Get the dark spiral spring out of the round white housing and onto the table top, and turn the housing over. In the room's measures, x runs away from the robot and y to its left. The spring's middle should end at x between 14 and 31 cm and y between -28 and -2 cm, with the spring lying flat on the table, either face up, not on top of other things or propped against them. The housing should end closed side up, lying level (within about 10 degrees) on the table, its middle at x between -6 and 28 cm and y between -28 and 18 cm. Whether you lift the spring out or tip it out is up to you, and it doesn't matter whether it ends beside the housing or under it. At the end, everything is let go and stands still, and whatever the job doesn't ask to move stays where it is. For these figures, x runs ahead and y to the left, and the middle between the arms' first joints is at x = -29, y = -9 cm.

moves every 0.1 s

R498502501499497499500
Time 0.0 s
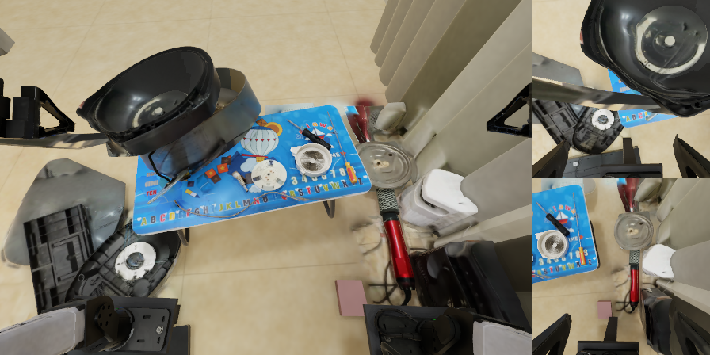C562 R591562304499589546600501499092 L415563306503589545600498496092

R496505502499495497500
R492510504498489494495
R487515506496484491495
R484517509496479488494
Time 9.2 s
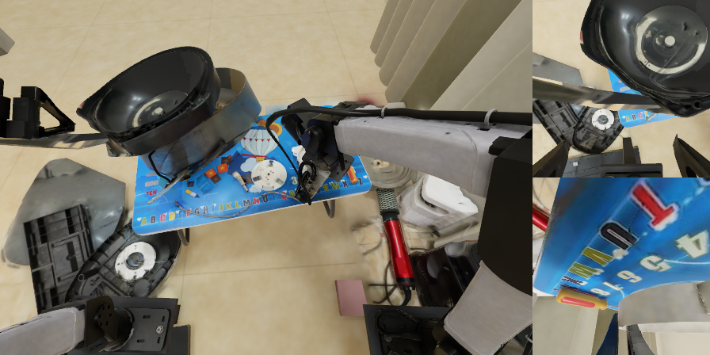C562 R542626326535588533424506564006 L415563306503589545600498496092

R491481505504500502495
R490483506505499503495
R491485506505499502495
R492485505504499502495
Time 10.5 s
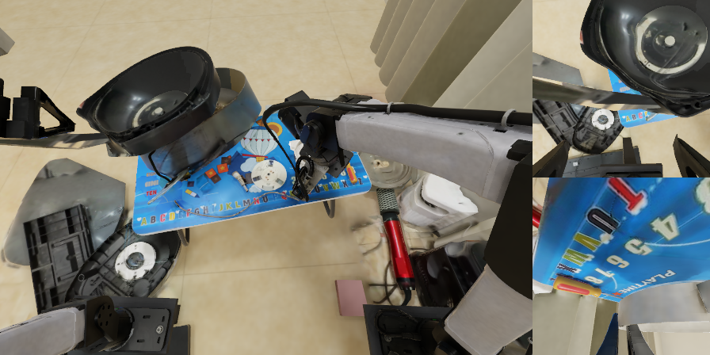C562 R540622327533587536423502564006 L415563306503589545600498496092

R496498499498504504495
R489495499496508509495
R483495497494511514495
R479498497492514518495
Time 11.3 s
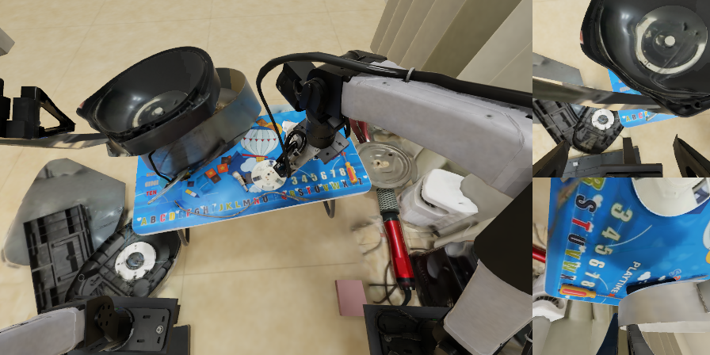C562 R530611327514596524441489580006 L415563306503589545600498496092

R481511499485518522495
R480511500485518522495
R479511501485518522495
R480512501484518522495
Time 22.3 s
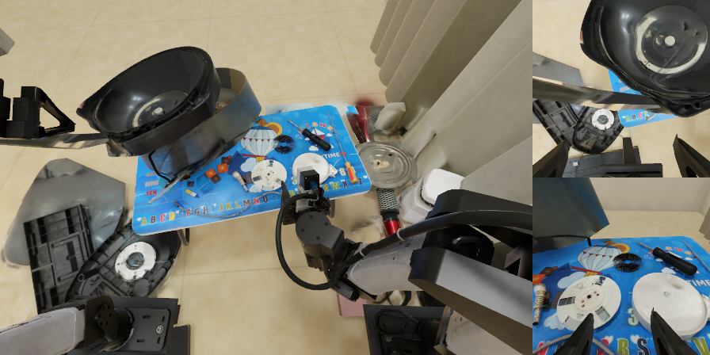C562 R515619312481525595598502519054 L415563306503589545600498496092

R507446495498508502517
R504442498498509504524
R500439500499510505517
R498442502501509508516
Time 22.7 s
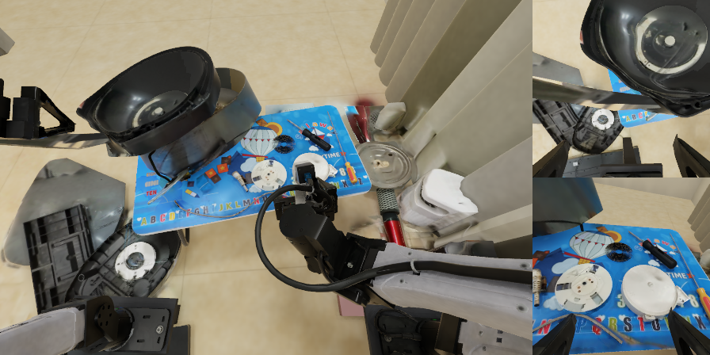C562 R517613308490540591598490515085 L415563306503589545600498496092

R498446505503508510509
R500457506505507510500
R500462507507506511500
R500466507508505510500
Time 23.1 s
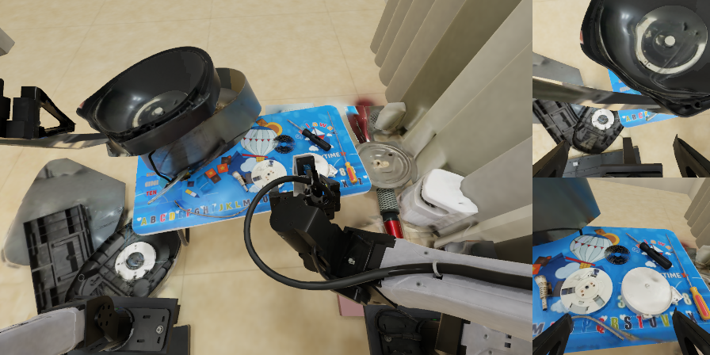C562 R517609307493543590599492512091 L415563306503589545600498496092

R501467507507504509500
R501468507507504508500
R500467507507504508500
R501473507506503507500
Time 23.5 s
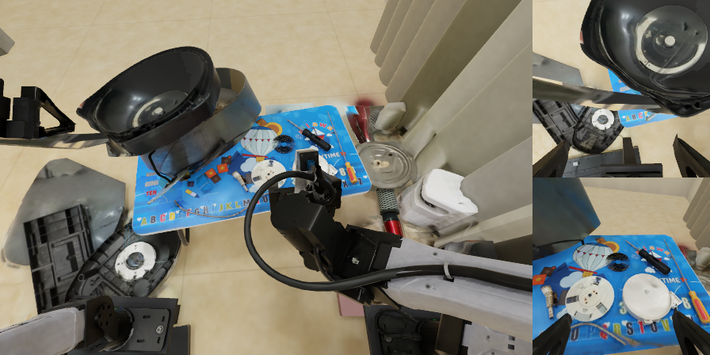C562 R516603308492539592599496510091 L415563306503589545600498496092

R502484504504502504500
R502494503502502502500
R502498502
R501499502
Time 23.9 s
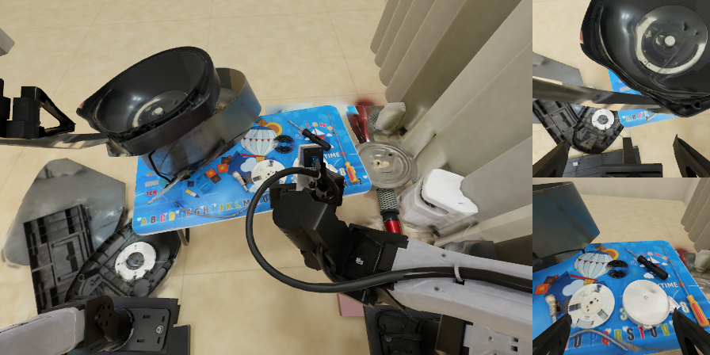C562 R516601309493536593600498508091 L415563306503589545600498496092

hold
hold
hold
hold
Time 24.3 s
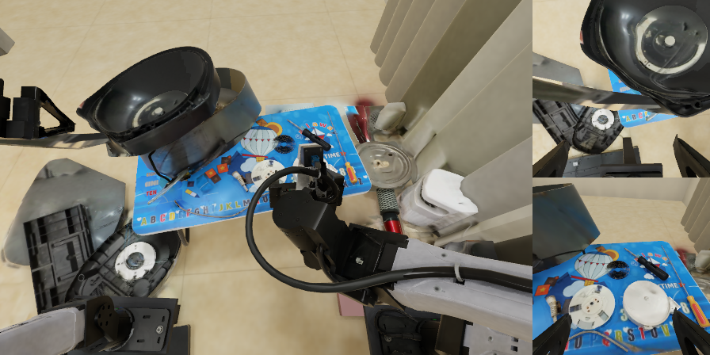C562 R516600309493536593600498508091 L415563306503589545600498496092

hold
hold
hold
hold
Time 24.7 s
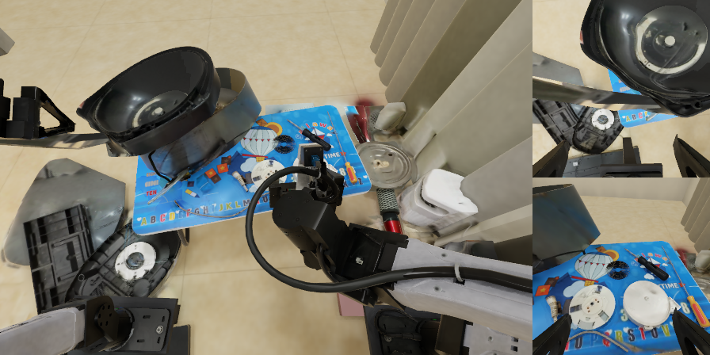C562 R516600309493536593600499508091 L415563306503589545600498496092

hold
hold
hold
hold
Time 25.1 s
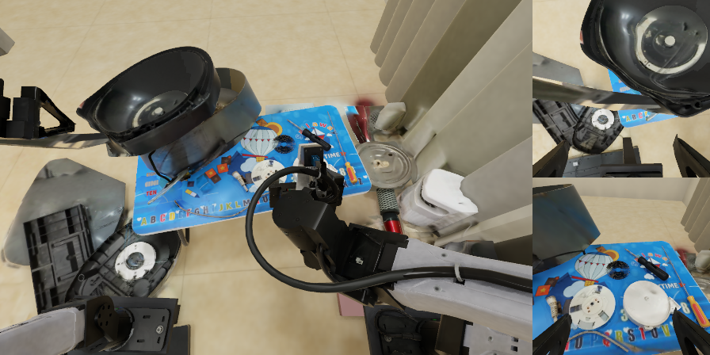C562 R516600309493536593600499508091 L415563306503589545600498496092

hold
hold
hold
hold
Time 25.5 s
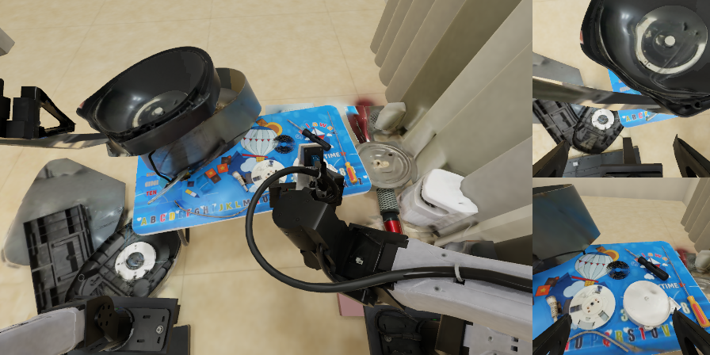C562 R516600309493536593600499508091 L415563306503589545600498496092

done
